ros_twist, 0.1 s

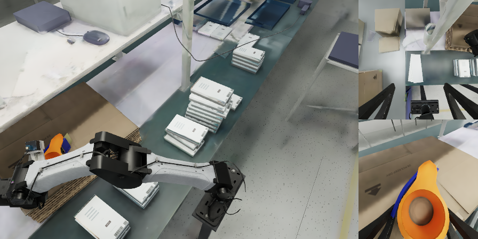R 504 -70 151, 64 -54 -55, -66 -75 -2, 84. L 275 357 422, 50 -2 -87, -2 -100 1, 94. Camera -44 -4 834, 35 -53 -77, -82 -57 1

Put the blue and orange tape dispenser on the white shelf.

right_twist: {linear: {x: -0.035, y: 0.002, z: 0.070}, angular: {x: 0.02, y: -0.01, z: 0.00}}
right_gripper: {position: 0.077}
left_twist: {linear: {x: 0.000, y: 0.000, z: 0.000}, angular: {x: 0.00, y: 0.00, z: 0.00}}
left_gripper: {position: 0.095}
